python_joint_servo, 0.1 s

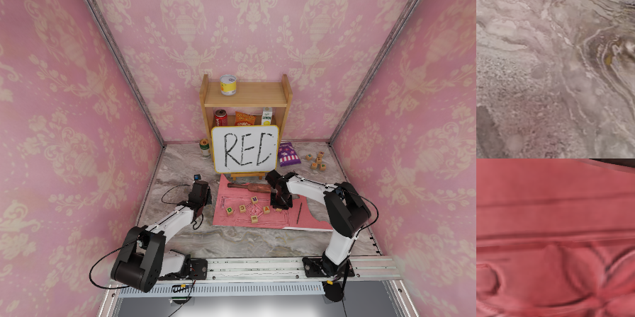R joints 33 106 66 -52 0 42, 262 -136 29, -4 -2 -100, -15 -99 3, 28. L joints -17 77 31 -4 -15 -20, 324 250 74, 67 6 -74, 14 -99 4, 54. Camera -92 69 894, 62 0 -79, -1 -100 -1
right.servo_j([0.574, 1.851, 1.159, -0.910, 0.003, 0.725])
right.gripper.move(0.028)
left.servo_j([-0.298, 1.345, 0.545, -0.078, -0.262, -0.356])
left.gripper.move(0.054)

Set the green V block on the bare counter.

right.servo_j([0.518, 1.820, 1.312, -1.097, 0.007, 0.591])
right.gripper.move(0.012)
left.servo_j([-0.550, 1.482, 0.933, -0.826, -0.206, -0.896])
